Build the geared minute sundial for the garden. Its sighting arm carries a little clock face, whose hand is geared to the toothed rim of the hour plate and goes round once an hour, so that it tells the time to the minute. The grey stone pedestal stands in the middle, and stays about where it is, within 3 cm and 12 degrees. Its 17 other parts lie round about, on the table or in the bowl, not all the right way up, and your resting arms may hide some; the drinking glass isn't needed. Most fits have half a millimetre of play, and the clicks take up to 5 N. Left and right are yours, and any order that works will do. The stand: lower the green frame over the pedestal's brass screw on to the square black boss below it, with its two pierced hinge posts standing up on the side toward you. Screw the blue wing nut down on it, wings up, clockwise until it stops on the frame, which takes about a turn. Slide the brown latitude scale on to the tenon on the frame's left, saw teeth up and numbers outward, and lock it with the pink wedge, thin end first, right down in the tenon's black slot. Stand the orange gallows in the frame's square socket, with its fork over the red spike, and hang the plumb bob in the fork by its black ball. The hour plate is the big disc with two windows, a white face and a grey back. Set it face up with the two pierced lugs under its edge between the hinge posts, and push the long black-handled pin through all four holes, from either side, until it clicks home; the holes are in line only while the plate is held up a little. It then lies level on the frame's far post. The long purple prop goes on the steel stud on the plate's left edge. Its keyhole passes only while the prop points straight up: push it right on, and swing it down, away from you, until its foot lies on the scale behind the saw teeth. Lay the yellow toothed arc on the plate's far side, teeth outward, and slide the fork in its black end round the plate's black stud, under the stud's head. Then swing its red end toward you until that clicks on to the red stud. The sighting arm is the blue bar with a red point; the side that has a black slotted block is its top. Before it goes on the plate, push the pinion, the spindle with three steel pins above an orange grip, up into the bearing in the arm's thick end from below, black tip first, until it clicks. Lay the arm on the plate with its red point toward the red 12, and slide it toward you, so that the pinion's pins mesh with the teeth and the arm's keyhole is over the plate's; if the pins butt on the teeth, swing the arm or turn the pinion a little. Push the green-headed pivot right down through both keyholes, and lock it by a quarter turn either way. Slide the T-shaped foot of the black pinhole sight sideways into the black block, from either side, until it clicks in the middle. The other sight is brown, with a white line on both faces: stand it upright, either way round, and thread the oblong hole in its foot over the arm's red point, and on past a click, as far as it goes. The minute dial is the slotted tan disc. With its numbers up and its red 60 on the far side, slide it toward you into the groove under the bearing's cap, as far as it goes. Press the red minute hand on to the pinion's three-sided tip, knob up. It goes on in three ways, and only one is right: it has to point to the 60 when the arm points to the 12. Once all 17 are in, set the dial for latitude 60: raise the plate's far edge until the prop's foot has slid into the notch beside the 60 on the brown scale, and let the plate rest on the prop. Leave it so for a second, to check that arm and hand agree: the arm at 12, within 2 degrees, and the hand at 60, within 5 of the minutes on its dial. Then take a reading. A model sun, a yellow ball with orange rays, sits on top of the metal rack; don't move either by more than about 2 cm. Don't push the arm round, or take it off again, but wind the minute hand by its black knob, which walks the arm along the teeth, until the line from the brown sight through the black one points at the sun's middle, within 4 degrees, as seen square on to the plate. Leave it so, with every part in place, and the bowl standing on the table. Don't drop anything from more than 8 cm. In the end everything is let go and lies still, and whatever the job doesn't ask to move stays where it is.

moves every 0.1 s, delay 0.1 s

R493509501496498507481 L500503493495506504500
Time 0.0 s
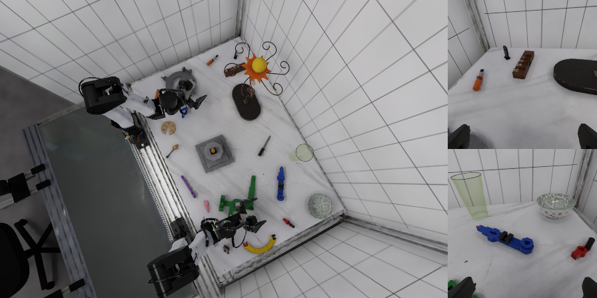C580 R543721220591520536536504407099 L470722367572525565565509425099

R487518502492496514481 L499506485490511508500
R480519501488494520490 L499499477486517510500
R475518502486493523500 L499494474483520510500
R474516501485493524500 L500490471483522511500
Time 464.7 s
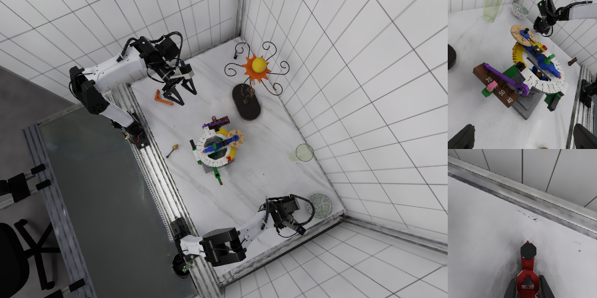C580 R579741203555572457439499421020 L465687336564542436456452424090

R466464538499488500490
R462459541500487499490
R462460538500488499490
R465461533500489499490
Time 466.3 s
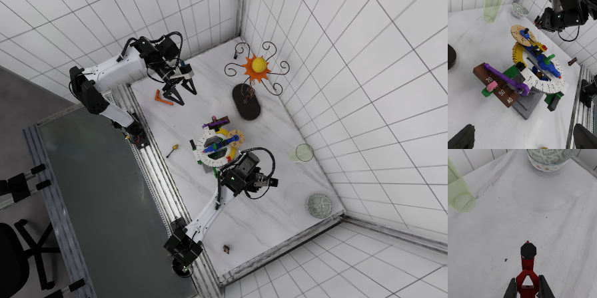C580 R544710253570570490485500401020 L465687336564542436456452424090

R472469524501493497490
R472472525500492498490
R473477525499493498490
R474477525499492498490
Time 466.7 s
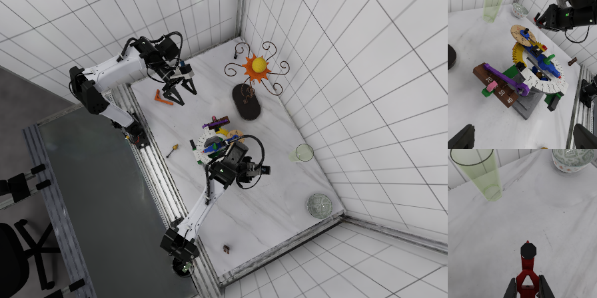C580 R535703264572570499496502400020 L465687336564542436456452424090

R474481526498492499490
R474484525496491499490
R474484526496491499490
R473484526496490499490
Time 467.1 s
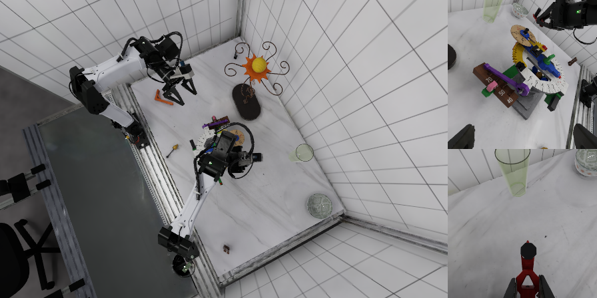C580 R527697275572569507507503400020 L465687336564542436456452424090

R474483526495490499490
R473485527496490499490
R473486528497490499490
R474489526497490500490
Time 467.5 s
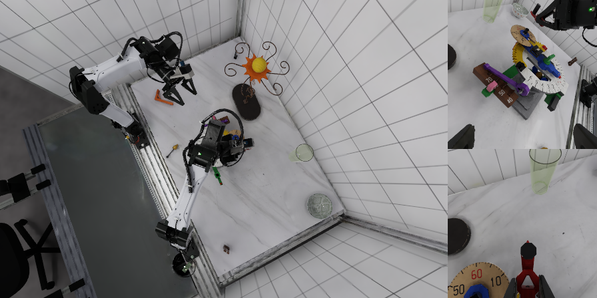C580 R519691287571568515518503402020 L465687336564542436456452424090

R480492518497492500490
R483494515498493500490
R485497514498494500490
R485497516499494500490
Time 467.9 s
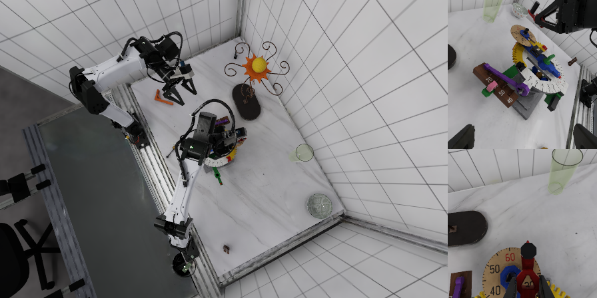C580 R515689293571568520525503403020 L465687336564542436456452424090

R486498516500494501490
R488499511499495501490
R494502505500497501490
R498504502
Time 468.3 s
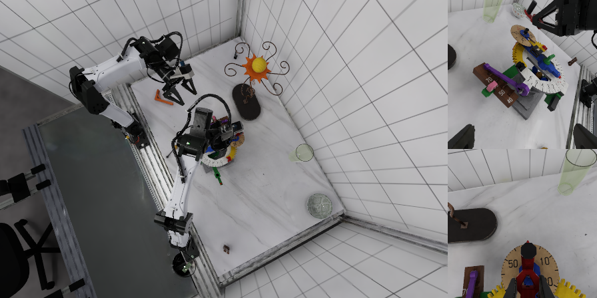C580 R512688298570568524529504404020 L465687336564542436456452424090

R500507501
R500506501
R500505499
R502503497500500501490
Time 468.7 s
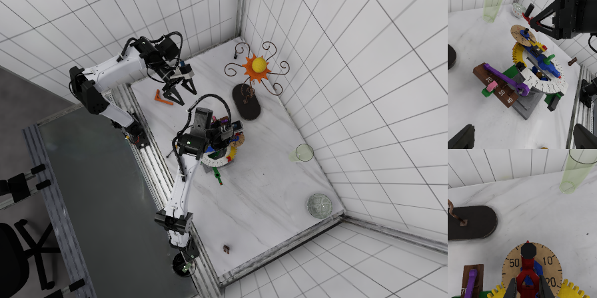C580 R512691298569568524530503405020 L465687336564542436456452424090

R504503495
R503498496
R501498497
R499497498
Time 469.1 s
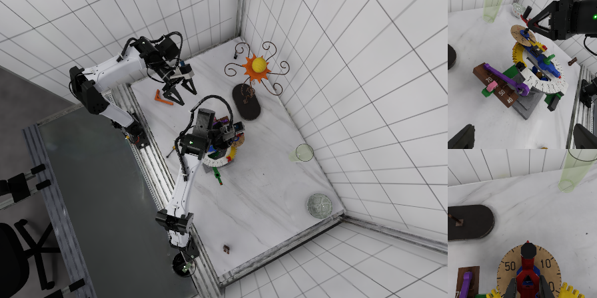C580 R513692297569569522529502404020 L465687336564542436456452424090

R498496498
R498496498
R498496498
R498496498
R498496498
R498496498
R498495498
R498493498
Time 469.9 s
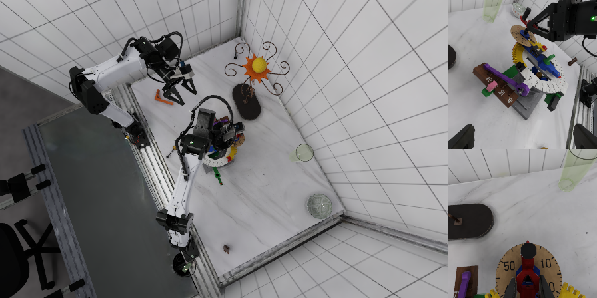C580 R513693297568570522529501404020 L465687336564542436456452424090

R499491498
R499491498
R499490498
R499490498
R499490498
R499490498
R499490498
R499490498
R499490498
R499490498
R499491498
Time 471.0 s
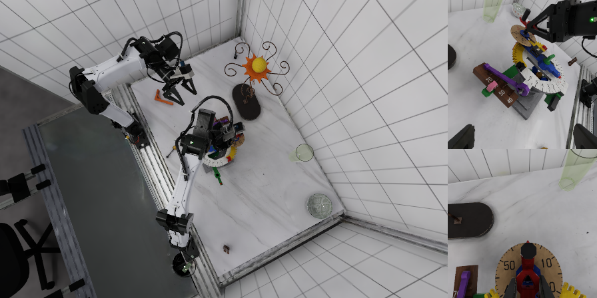C580 R513693297568569523530502404020 L465687336564542436456452424090

R499494499
R500498500
hold
hold
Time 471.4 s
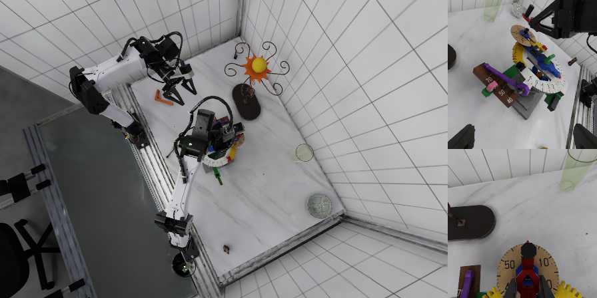C580 R513690297569569523529503404020 L465687336564542436456452424090

R500502501
R500505498498503501490
R501508496496506502490
R501509495495506503490
R502513499495507503490
R502520500494507504490
R503521502495506503490
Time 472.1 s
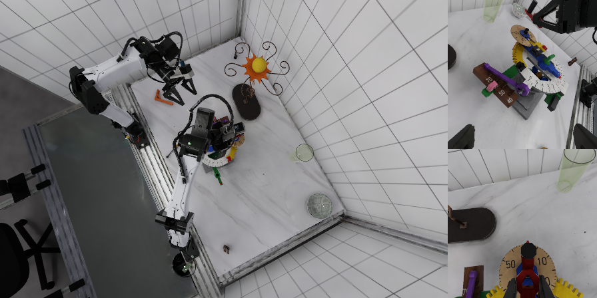C580 R513688297568570522526505404020 L465687336564542436456452424090

R502520503497504502490
R502517499496502501490
R502515499496501500490
R502514499496501500490
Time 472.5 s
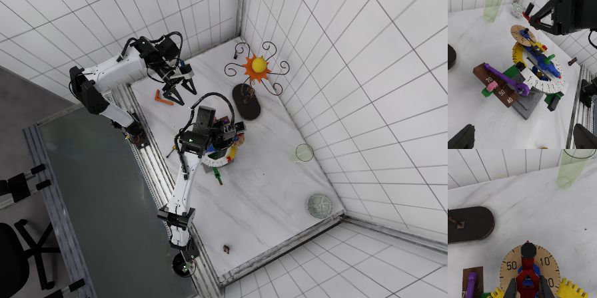C580 R513691297568571520524503403020 L465687336564542436456452424090

R502511500
R502508500
R502508500
R502508500
R502508500
R502508500
R502508500
R502508500
R502508500
R502507500
R502506500
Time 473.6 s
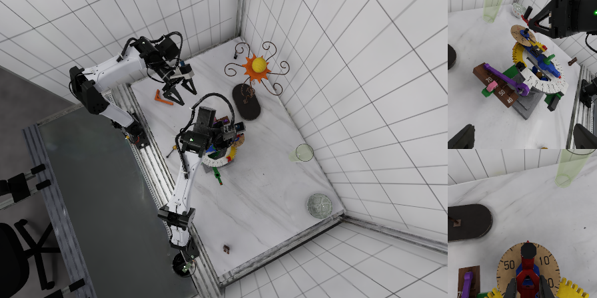C580 R513692297568571518524502403020 L465687336564542436456452424090

R502506500
R502506500
R502506500
R502506500
R502506500
R502506500
R502506500
R501505501
R501505501
R501505501
R501504501
R501503500
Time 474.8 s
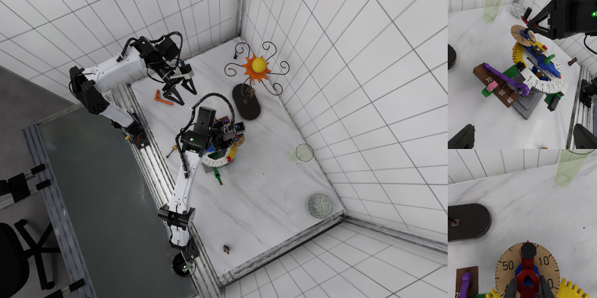C580 R513693297568571518524501403020 L465687336564542436456452424090

R501503501
R501503501
R501504501
R501503501
R501503500
R501503500
R501503500
R501502500
R501502501
R501502501
R501502501
R501502501
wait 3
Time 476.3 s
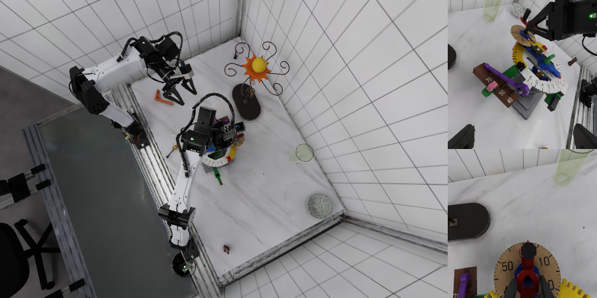C580 R513693297568571517524501403020 L465687336564542436456452424090

hold
R501502501
R502504501500500500490
R502500500
R501498499501500499490
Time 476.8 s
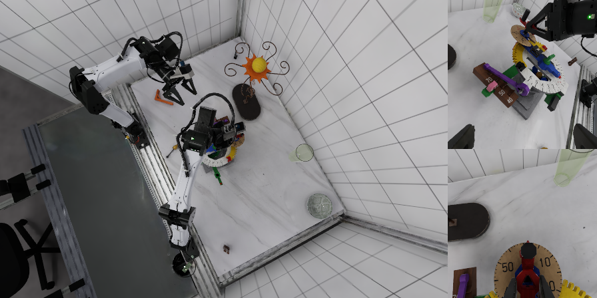C580 R514694297568571517524501403020 L465687336564542436456452424090

R500499498
R500499498501500499490
R500497498
R500496498
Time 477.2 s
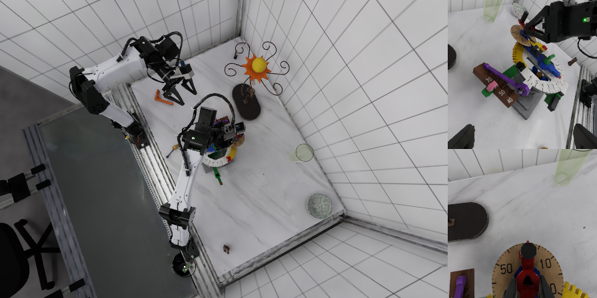C580 R514696297568571516524500403020 L465687336564542436456452424090

R499496498502499500490
R498497498
R498496497502499501490
R497494497
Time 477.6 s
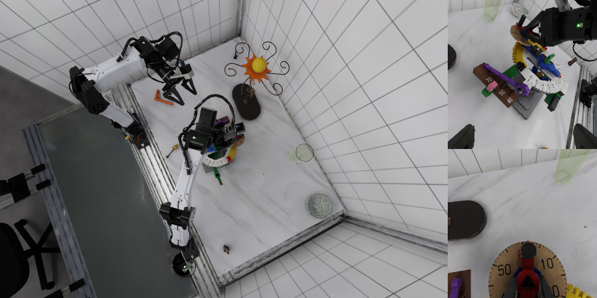C580 R514698298568571516523499403020 L465687336564542436456452424090

R497496497
R497497497
R497498497
R497500497
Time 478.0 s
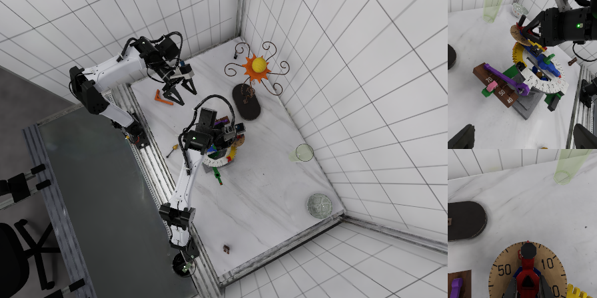C580 R514698298569571516523500403020 L465687336564542436456452424090

R496502496500498502490
R495505495499498503490
R495508495497498504490
R500500500500500500490
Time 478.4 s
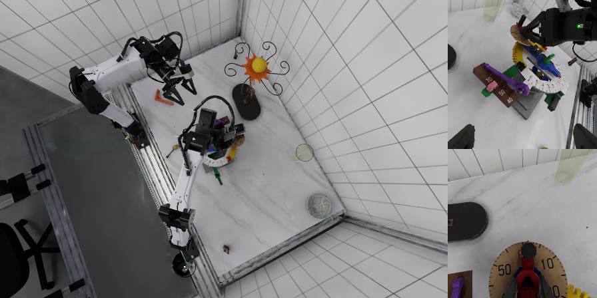C580 R514698297569570517523501403020 L465687336564542436456452424090

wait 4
R500500500500500500514
R500500500500500500510
R500500500500500500508
hold
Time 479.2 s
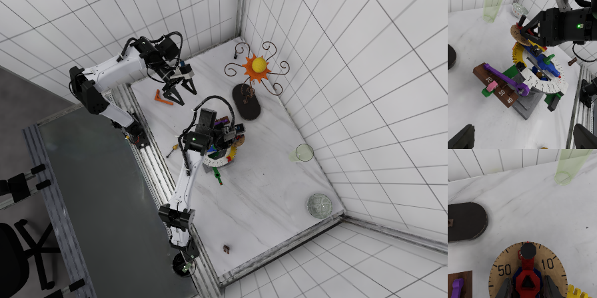C580 R514698297569570517523501403029 L465687336564542436456452424090

hold
hold
hold
R490489500501499500500 L507500510503494500460
R480478499503498500500 L513501520506488500460
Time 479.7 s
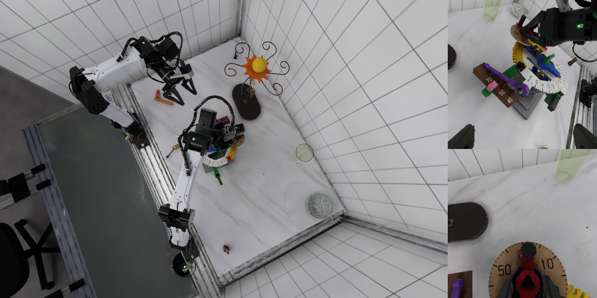C580 R514698297569570517523501403029 L465687336565542436456452424071

R476472498504497500500 L515501525508486500461
R479469494506489501500 L519502532509481500481
R487465488508482501500 L523504539510476500491
R493461478510476501500 L526509544510472501500
